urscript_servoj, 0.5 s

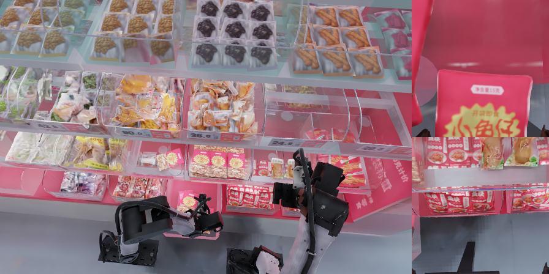R joints -23 63 93 -93 -9 -19, 187 -297 396, 48 -2 -88, -2 -100 1, 92. L joints -69 109 41 -5 -22 -66, 178 -27 30, 46 -13 -88, -1 -99 14, 81. Camera -89 -35 1065, 57 3 -82, 9 -100 2
servoj([-0.3980, 1.1001, 1.6196, -1.6227, -0.1649, -0.3379]) # right
rq_move(0) # right
servoj([-1.1969, 1.8946, 0.7151, -0.0828, -0.3828, -1.1519]) # left
rq_move(31) # left

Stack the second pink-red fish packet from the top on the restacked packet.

servoj([-1.2033, 1.7536, 0.7263, -0.1898, -0.4126, -1.1581]) # left
rq_move(34) # left
